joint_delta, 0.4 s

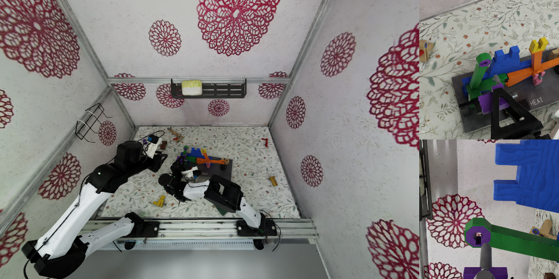R joints 70 126 78 35 80 101, 322 91 175, 98 -18 -2, -3 -3 -100, 26. L joints -30 56 72 -50 -1 -2, 254 155 326, 71 -41 -58, -49 -87 1, 27. Camera -118 -61 887, 64 -1 -77, -1 -100 0

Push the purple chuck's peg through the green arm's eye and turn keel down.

R493521532539494472474 L498498504500492499499
